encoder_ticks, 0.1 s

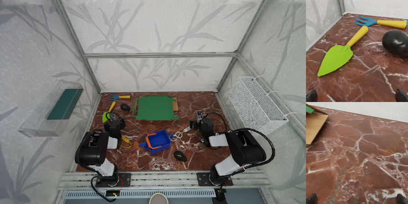R joints 8 91 21 45 8 -7, 384 -269 69, 91 0 -42, 7 -99 15, 94. L joints -2 91 18 51 -22 -6, 369 352 80, 87 35 -35, 36 -93 -4, 94. Camera -133 63 882, 65 0 -76, -1 -100 -1
2137,3078,2291,2555,2135,1971,94,2020,3082,2254,2628,1797,1979,94

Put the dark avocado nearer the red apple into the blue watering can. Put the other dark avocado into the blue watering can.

2138,3044,2295,2506,2129,1976,94,2017,3064,2271,2580,1790,1969,94
